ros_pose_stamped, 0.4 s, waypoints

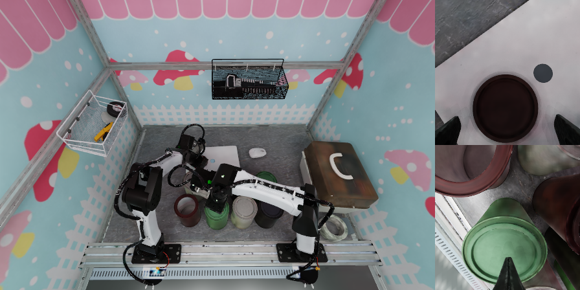R 150 53 165, 5 10 -99, 92 -40 0, 0. L 440 151 58, 46 -31 -83, -56 -83 0, 99. Camera -115 47 878, 63 0 -78, -1 -100 0
right_pose: {position: {x: 0.1497, y: 0.0534, z: 0.1651}, orientation: {x: -0.836, y: -0.546, z: -0.048, w: 0.031}}
right_gripper: {position: 0.0000}
left_pose: {position: {x: 0.4401, y: 0.1507, z: 0.0580}, orientation: {x: 0.916, y: -0.279, z: 0.275, w: 0.086}}
left_gripper: {position: 0.0990}

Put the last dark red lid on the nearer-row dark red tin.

right_pose: {position: {x: 0.1444, y: 0.0517, z: 0.1847}, orientation: {x: -0.830, y: -0.553, z: -0.064, w: 0.043}}
left_pose: {position: {x: 0.4415, y: 0.1506, z: 0.0602}, orientation: {x: 0.914, y: -0.278, z: 0.282, w: 0.086}}
left_gripper: {position: 0.0998}
